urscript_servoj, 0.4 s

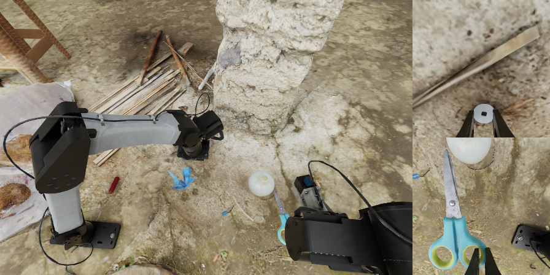R joints 89 74 64 -78 11 73, 36 -193 146, 20 4 -98, 26 -97 1, 8. L joints -52 119 84 -47 -10 -51, 281 92 14, 23 0 -97, 0 -100 0, 23. Camera -24 8 622, 53 7 -84, 8 -100 -4
servoj([1.5484, 1.2832, 1.1132, -1.3541, 0.1938, 1.2810]) # right
rq_move(232) # right
servoj([-0.9038, 2.0806, 1.4609, -0.8128, -0.1790, -0.8893]) # left
rq_move(193) # left

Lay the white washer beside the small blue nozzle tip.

rq_move(255) # right
servoj([-0.9177, 2.0677, 1.5566, -0.9528, -0.1674, -0.9046]) # left
rq_move(202) # left
